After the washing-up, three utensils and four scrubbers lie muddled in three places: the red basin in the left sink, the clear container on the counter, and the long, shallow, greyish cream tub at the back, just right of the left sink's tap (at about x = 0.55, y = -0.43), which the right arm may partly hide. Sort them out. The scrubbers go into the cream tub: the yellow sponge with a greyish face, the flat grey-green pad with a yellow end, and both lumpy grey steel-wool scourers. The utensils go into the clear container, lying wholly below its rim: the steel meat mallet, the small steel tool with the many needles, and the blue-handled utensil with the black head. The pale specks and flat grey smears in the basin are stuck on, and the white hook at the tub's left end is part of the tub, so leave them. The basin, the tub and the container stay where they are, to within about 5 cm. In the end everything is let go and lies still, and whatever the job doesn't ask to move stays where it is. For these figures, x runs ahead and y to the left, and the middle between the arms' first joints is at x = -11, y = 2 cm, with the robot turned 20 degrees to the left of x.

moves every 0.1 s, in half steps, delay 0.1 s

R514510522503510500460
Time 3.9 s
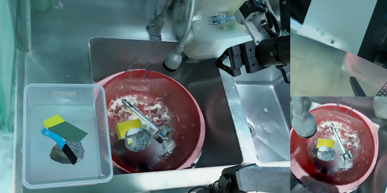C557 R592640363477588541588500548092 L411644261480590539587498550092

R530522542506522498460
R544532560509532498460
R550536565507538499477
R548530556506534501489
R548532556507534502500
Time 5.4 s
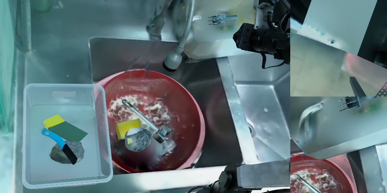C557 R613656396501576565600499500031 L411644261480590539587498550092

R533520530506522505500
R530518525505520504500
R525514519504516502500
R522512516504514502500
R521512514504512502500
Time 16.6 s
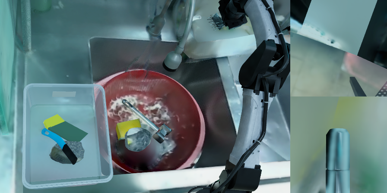C557 R631694448528586542546527415019 L411644261480590539587498550092

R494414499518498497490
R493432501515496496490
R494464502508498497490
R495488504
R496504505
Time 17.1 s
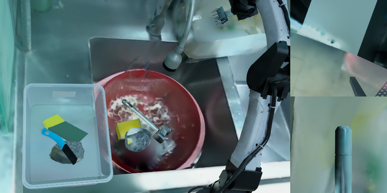C557 R630679447528582551546535418002 L411644261480590539587498550092

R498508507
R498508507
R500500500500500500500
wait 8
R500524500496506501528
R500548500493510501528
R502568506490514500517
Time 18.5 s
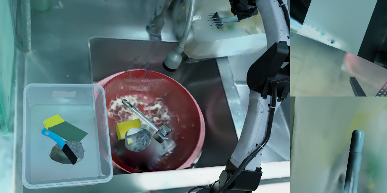C557 R630679447528582550546535418019 L411644261480590539587498550092

R505586509490516500500
R504598512487514500500
R502582509490510500500
R504570512492508499500
R505558514494508499500
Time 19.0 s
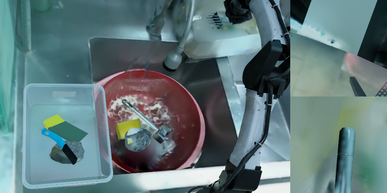C557 R631687447531584545540531414028 L411644261480590539587498550092

R504562515494506499500
R506566511494506499500
R505560509494506499500
R507558509494504499500
R507562509492504499500
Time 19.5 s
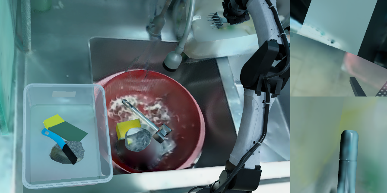C557 R632690449532583545539532414028 L411644261480590539587498550092

R509564511493504501500
R507558509494504499500
R506548505494504499500
R505544506
R504542505
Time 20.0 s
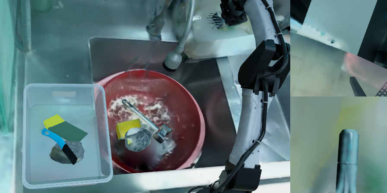C557 R632693450532584544539531413028 L411644261480590539587498550092

R505544504494504499500
R505544504494504499500
R504538502
R501526502
R501508502
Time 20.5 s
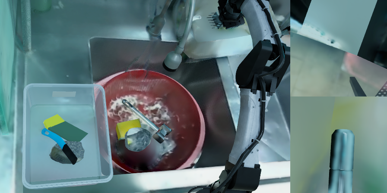C557 R632697451533584542538529412028 L411644261480590539587498550092

R498506501
R497506500
R499506498
R499506498
R499506498
R499506498
R499506498
R499504498
R499506498
R499506498
R499504498
R499506498
R499504498
R499504498
R499504498
R499504498
R499504498
R499502498500498500472
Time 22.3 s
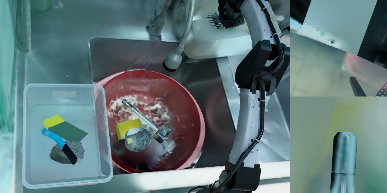C557 R632698451533584542537529412028 L411644261480590539587498550092

R499502498498498501472
R500500497498498501482
R499500498500500500482
R499500498500500500482
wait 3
R497480492502498499490
R494458489506498498490
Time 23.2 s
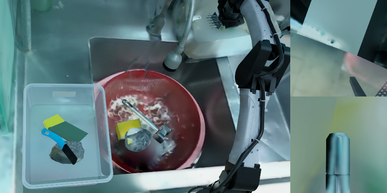C557 R632698451533584543537530412019 L411644261480590539587498550092

R492430483510498497490
R493406478515498496490
R491392482516498495490
R490376490522496496490
R493378498524498494490
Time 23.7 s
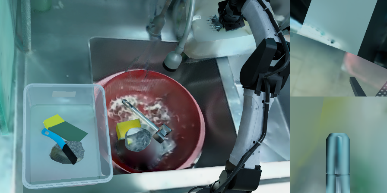C557 R632697447533585541538529412019 L411644261480590539587498550092

R497384502524498494490
R499392506522498496490
R501402504519500495490
R501406504519500495490
R501406504519500495490
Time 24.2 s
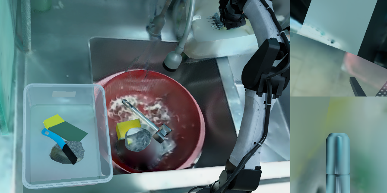C557 R631694447533584543538530413019 L411644261480590539587498550092

R501408504519500495490
R502422503516500495490
R504448502512500496490
R504480499
R502508496
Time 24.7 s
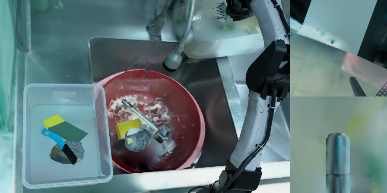C557 R631680448534579552539538416019 L411644261480590539587498550092

R500516497
R500510500
R501506502
R501506502
R500506500
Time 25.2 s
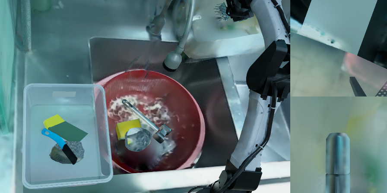C557 R631681447534579551539537416019 L411644261480590539587498550092

R500506500
R500506500
R500506500
R500504500
R500504500
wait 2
R487486483497498500490
R473468462498496497490
R459464441496492495490
R449448431499490493490
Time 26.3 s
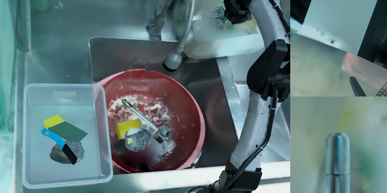C557 R629684444534581548541533415019 L411644261480590539587498550092

R450440432504490492490
R457450432504488492490
R464466427501488492490
R466478423497486492490
R478480449499490493490
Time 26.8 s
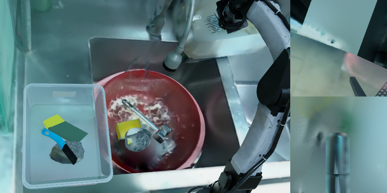C557 R618678429533581549549530418019 L411644261480590539587498550092

R478478449501490494490
R478480439501486494490
R474482421496484495490
R480478447500488497490
R478478449500486497490
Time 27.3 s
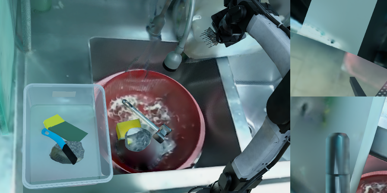C557 R613677415530582549558525422019 L411644261480590539587498550092

R477488437498482497490
R469492420496478498490
R475486448500484500490
R474486450498484501490
R469494438496482501490
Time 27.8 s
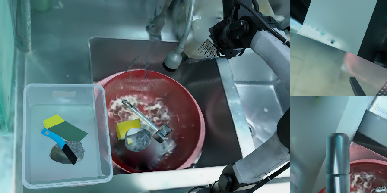C557 R609675403527582551566523428019 L411644261480590539587498550092

R463498420493478501490
R472494444494484502490
R471492446494484502490
R467498437494482502490
R459502418491478502490
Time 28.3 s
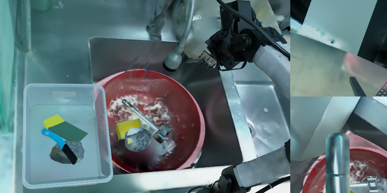C557 R603673391522583551573520435019 L411644261480590539587498550092

R470496445494484502490
R470496448494484502490
R465502438491482502490
R456502420491478502490
R468498446495486504490
